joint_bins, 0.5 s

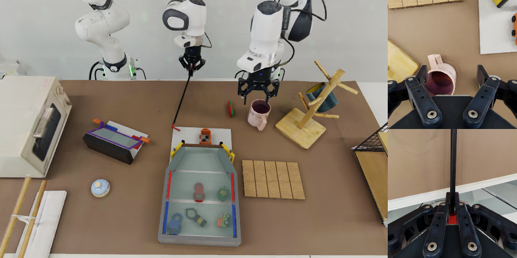R joints 36 -11 40 -149 -6 140 93, 122 -7 40, 15 -7 -99, -20 -98 4, 9. L joints -4 -23 -25 -141 -2 131 -14, 440 237 180, 21 6 -98, -13 -99 -9, 76. Camera 1060 -9 886, -58 1 -82, 1 100 1

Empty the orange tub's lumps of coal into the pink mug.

128 128 128 128 128 128 128 0 80 147 158 127 205 143 37 219
